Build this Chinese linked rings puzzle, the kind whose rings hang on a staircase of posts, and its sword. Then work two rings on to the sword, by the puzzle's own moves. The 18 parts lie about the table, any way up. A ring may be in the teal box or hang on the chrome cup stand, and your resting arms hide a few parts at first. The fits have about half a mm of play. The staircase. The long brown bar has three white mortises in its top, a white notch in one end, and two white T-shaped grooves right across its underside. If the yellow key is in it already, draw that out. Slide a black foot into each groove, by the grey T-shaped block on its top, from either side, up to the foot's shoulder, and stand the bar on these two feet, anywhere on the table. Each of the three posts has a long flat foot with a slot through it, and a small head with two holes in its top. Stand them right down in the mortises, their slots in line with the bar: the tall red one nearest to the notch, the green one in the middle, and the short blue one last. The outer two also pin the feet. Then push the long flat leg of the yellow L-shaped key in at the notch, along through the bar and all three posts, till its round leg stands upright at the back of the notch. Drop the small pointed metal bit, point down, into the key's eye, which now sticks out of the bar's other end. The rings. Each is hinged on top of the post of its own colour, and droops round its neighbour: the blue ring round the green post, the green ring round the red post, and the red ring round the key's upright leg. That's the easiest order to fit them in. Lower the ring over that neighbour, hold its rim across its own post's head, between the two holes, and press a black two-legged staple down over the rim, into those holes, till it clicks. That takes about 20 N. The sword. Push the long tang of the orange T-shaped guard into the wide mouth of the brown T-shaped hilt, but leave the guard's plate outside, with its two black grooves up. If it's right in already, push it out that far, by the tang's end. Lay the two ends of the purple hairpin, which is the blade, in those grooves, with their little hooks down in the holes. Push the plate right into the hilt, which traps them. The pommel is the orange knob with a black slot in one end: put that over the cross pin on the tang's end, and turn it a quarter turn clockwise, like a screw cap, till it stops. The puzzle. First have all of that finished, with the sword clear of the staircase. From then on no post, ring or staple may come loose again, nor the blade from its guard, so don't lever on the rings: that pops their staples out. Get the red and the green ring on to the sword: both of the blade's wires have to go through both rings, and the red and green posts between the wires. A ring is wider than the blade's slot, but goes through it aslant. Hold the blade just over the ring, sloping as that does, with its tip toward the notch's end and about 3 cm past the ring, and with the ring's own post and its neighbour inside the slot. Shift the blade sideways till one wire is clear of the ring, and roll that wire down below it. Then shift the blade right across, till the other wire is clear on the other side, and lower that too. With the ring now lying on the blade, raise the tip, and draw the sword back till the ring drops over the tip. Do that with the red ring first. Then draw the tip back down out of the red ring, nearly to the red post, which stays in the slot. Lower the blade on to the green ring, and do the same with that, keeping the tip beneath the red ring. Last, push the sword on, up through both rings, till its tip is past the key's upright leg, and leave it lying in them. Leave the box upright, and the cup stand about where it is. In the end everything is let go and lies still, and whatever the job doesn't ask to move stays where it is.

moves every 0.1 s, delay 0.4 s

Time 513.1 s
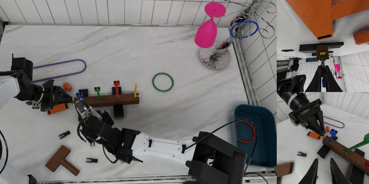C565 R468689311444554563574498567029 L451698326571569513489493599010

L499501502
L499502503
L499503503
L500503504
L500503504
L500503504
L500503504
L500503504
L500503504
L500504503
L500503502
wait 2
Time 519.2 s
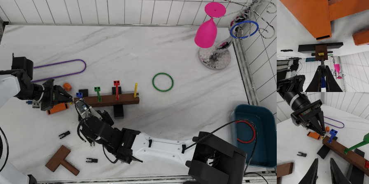C565 R468689311444554563574498567029 L451698327571569512489493599010

L500502500495500496491
L500503501495500497491
L499505500495500498491
L499506500495500499491
L498505500496500499491
L498506501496500499491
L499505500497500500491
L500503499
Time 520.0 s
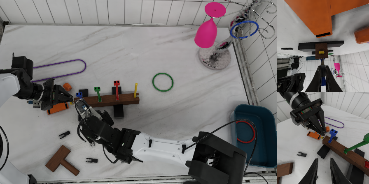C565 R468689311444554563574498567029 L452697327573567511490494599010

hold
hold
hold
hold
hold
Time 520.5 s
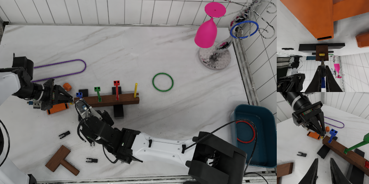C565 R468689311444554563574498567029 L452698327574567509490498599010

L500502500
L500503500499500500491
L500505499
L500506499498500500491
L500506499
L500506499498500500491
L500506499
L500506499498500500491
L500505499
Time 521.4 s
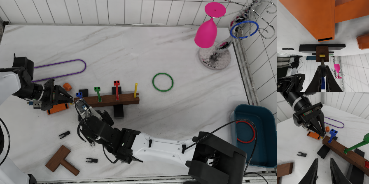C565 R468689311444554563574498567029 L452699327574567508490499599010

L500506499498500500491
L500504499
L500503499
L500502499
L500502499
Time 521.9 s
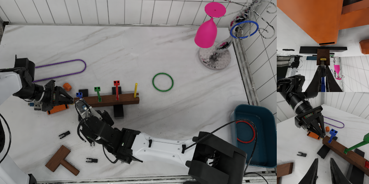C565 R468689311444554563574498567029 L452701327574567507490501599010

L500502499
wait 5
R515497500499505504500 L499501499499500500514
R530494501498510509500 L499501499499500500514
R532491501498511510500 L500501499500500500512
R533481505499514515500
R533476508500516518500
R531481507499515516500
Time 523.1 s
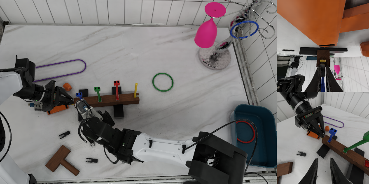C565 R470690310445555563575499566029 L452702327574567506490502599017

R534483507499516516500 L496493500
R536483507499516518500 L492487499
R533486506499514515500 L491485500
R535484507499515517500 L488480501
R535482508500516518500 L488476502
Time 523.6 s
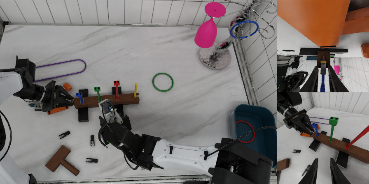C565 R484687310449550570584510554029 L452702326574567506490503599023

R532486506500514516500 L489477501
R535486508500515516500 L487472500
R537485508500516517500 L484467499
R534488507500514515500 L484469499
R535487508501514516500 L489476498
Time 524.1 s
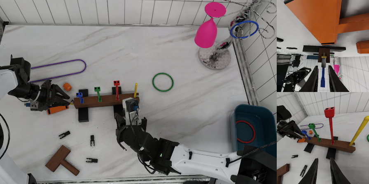C565 R499684311454543578589526538029 L448699326575566505490505599023

R537487509501515517500 L495485496
R534490508501513515500 L499490496
R535488508502514516500 L498490499
R536488509502514517500 L498491500
R532490508502512515500 L498491501
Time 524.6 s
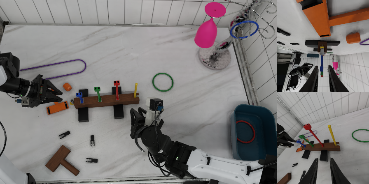C565 R512680314461535585588542523029 L444692327575566506489504599023

R534489510502512516500 L498491501
R536488511503513517500 L498493501
R531491510502511514500 L499497501
R531490510503510515505
R532490511504510516505
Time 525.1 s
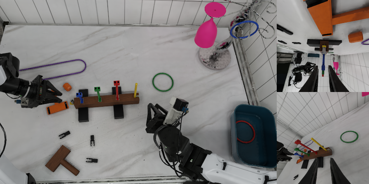C565 R526677317471528592582557509029 L444691326575566505490504599023

R528492510503509514500
R528491511504508515500
R528489514505508517500
R526491512505507515500
R525489513506507515500
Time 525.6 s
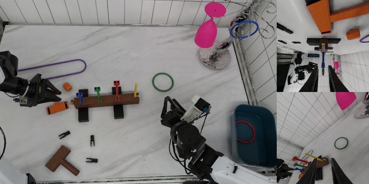C565 R541674322484520597571571497033 L443689326574567506490502599023

R526488515507507516500
R523490515506506514500
R525492517506506515500
R525491518508505516500
R523491517507504514500
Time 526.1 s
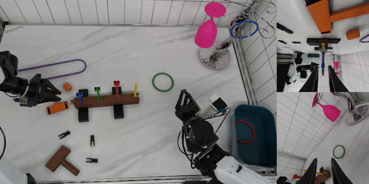C565 R554670327497512599556582492033 L443689326574567506490502599023

R523488519509505515500
R523484522511505516500
R521484522511505514500
R523480524513505515500
R524476526515505515500
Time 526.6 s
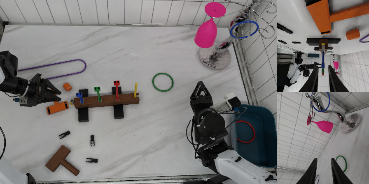C565 R567669334510507599540591490033 L443689326574567506490502599023

R523478524514505514500
R523479526514505513500
R522481525514504513500
R523483525514504512500
R514487518510502509500
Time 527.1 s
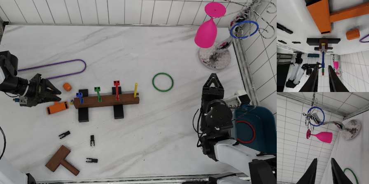C565 R579667342522500597523597495033 L443689326574567506490502599023

R510488515509501507500
R509489515508500506500
R512492516507501506500
R510494515506501505500
R507495513505500504500
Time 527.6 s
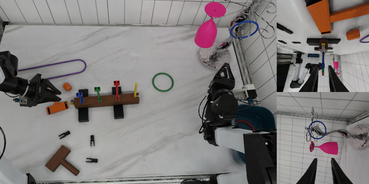C565 R588663350532491594510599506033 L443689326574567506490502599023

R506495511505500503500
R507496511504500503500
R506497511504500503500
R506497511503500503500
R504498510502500502500
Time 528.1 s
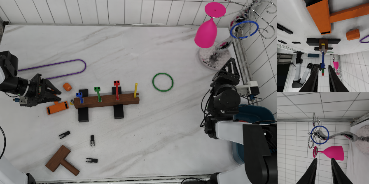C565 R592660354536487592504599513033 L443689326574567506490502599023

R502499508
R501501507
R500502506
R501502506
R501502506
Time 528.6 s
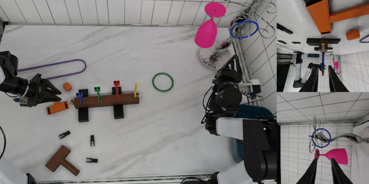C565 R595659356538484591500599517033 L443689326574567506490502599023

R500502505
R499501503
hold
hold
hold
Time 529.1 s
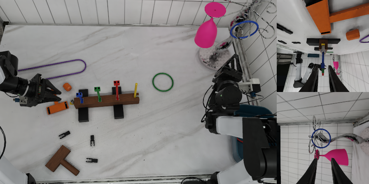C565 R595659357539484591500599517033 L443689326574567506490502599023

hold
R504502511
R509504521501499500500
R513506529
R514506530
R512504529502499500500
R511503528
R507504520
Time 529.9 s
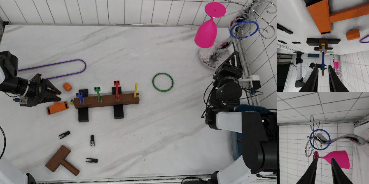C565 R597660362539484591500598517033 L443689326574567506490502599023

R506503515
R506501513
R505502510
R504505510
R503507510497499500500
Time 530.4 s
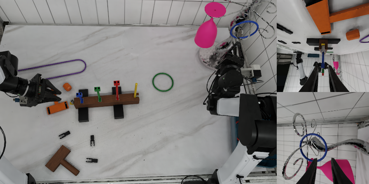C565 R602662374539482590500598520033 L443689326574567506490502599023

R504507511497499500500
R504508508497500500500
R503507507497500500500
R503507508497500500500
R504506509497500500500
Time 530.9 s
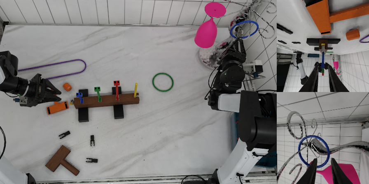C565 R603660378538480590500598522033 L443689326574567506490502599023

R505506509497500500500
R503507506496500501500
R502508504496500501500
R500508502497500501500
R500507502
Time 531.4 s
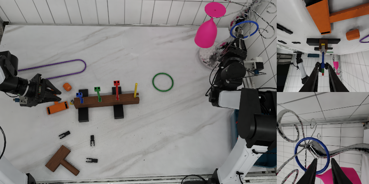C565 R605660381538479590500597522033 L443689326574567506490502599023

R500506501
R500506501
R500505501
R500504501
R500503501
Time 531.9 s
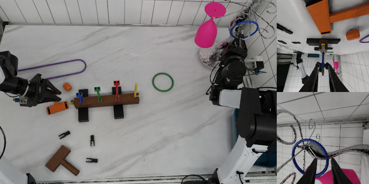C565 R605660382538481590500598521033 L443689326574567506490502599023

hold
hold
hold
hold
R500499500500500500466
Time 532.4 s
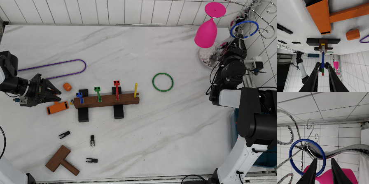C565 R605662382538482591499598519033 L443689326574567506490502599023

R500500500500500500466
R500500500500500500486
R500499500500500500494
R500499500500500499494
R500499500500500500494
hold
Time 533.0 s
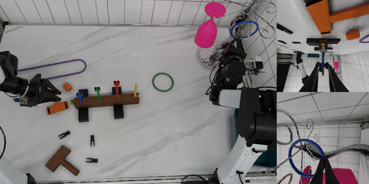C565 R605662382538482591499598519006 L443689326574567506490502599023

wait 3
R498497500
R496494500
R494493500
R493491499
R491490499
R489489498
R490489498
R490488498
R489487498
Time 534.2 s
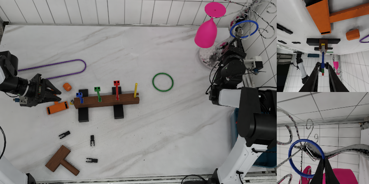C565 R605662382538483591499598519006 L443689326574567506490502599023

R490487498
R492487497
R495488497
R496488497
R496488497
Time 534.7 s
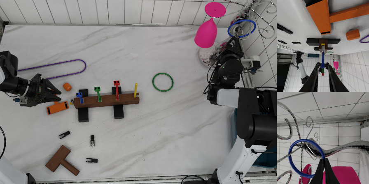C565 R602661383539484591499598518006 L443689326574567506490502599023

R496488497
R497489497
R499491497
R500495498
hold
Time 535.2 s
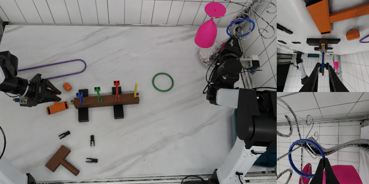C565 R601661383538484591499598518006 L443689326574567506490502599023

hold
hold
R499501496
R498501492
R497501489
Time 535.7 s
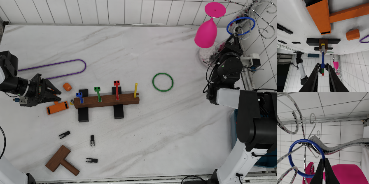C565 R600658382538483591500598519006 L443689326574567506490502599023

R497498487
R497497486
R498497486
R498498485
R499499485
R498499485
R499499485
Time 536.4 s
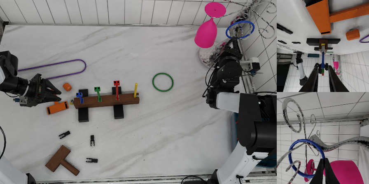C565 R599659378538484591499598517006 L443689326574567506490502599023

R498498483
R498498480
R498497478
R498496477
R499497485
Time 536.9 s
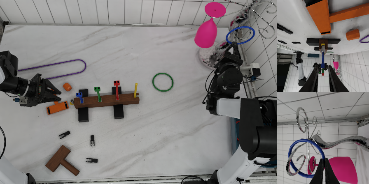C565 R599660372538484591499598517006 L443689326574567506490502599023

R498497486
R498499487
R498500485
R499499490
R499498492
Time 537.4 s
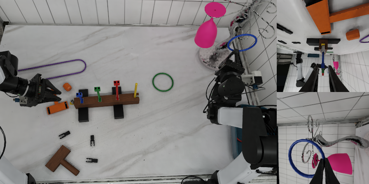C565 R598659365538483591500598518006 L443689326574567506490502599023

R499500492
R499501490
R499500490
R499499490
R499500493
